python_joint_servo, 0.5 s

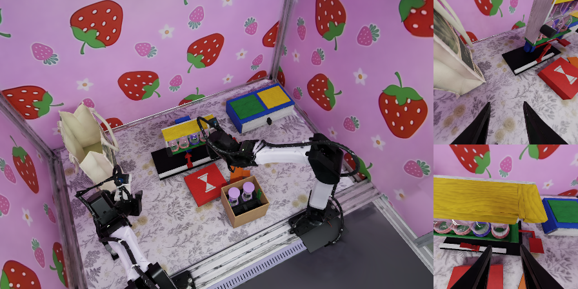R joints 43 97 67 -10 34 24, 402 -62 173, 85 1 -53, 3 -100 2, 44. L joints 14 67 40 -18 35 30, 326 287 158, 70 -42 -57, -51 -86 0, 52. Camera -185 196 1096, 50 -24 -83, -43 -90 -1
right.servo_j([0.754, 1.696, 1.177, -0.182, 0.598, 0.420])
right.gripper.move(0.044)
left.servo_j([0.250, 1.162, 0.701, -0.320, 0.618, 0.521])
left.gripper.move(0.052)

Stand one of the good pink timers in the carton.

right.servo_j([0.771, 1.788, 1.273, -0.183, 0.674, 0.493])
